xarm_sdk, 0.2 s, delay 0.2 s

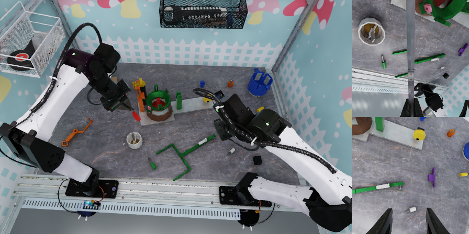R 196 -193 241, 64 7 -77, 41 -87 26, 39. L 226 147 259, 5 -43 -90, 58 -72 38, 5. Camera -198 -32 845, 56 2 -83, 5 -100 1
right.set_servo_cartesian([195.9, -192.6, 240.5, 161.1, -35.7, 36.5])
right.set_gripper_position(361)
left.set_servo_cartesian([225.6, 147.4, 259.4, 157.1, 12.3, 33.4])
left.set_gripper_position(44)

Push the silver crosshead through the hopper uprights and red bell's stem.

right.set_servo_cartesian([190.5, -150.7, 238.8, 145.1, -34.9, 44.2])
right.set_gripper_position(319)
left.set_servo_cartesian([237.1, 97.5, 254.0, 146.1, 16.5, 24.5])
left.set_gripper_position(0)
